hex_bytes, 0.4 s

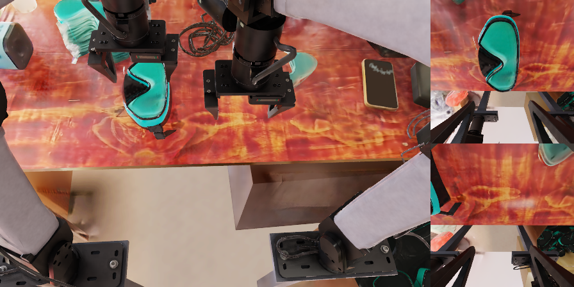R 63 428 308, 0 100 -1, 100 0 4, 92. L -117 410 370, -1 100 -1, 100 1 4, 91. Camera 558, 3 87 49, 100 -3 0

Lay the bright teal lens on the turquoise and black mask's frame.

8008008008008008000008007FD801800800800001
